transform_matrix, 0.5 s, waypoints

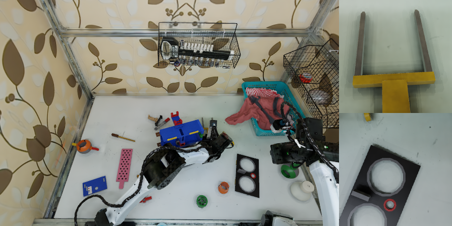R 237 -328 215, 46 7 -88, 13 -99 -1, 5. L 443 -139 15, 85 -7 -53, -8 -100 1, 17. Camera -120 54 893, 63 2 -78, 1 -100 -2
right matrix: 0.875 0.134 0.464 0.237 0.115 -0.991 0.070 -0.328 0.469 -0.008 -0.883 0.215; gripper: 0.005
left matrix: 0.526 -0.078 0.847 0.443 -0.033 -0.997 -0.071 -0.139 0.850 0.009 -0.527 0.015; gripper: 0.017

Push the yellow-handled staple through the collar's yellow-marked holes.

right matrix: 0.878 0.129 0.461 0.236 0.112 -0.992 0.065 -0.328 0.466 -0.005 -0.885 0.215
left matrix: 0.530 -0.072 0.845 0.408 -0.034 -0.997 -0.064 -0.146 0.847 0.006 -0.531 0.063; gripper: 0.000
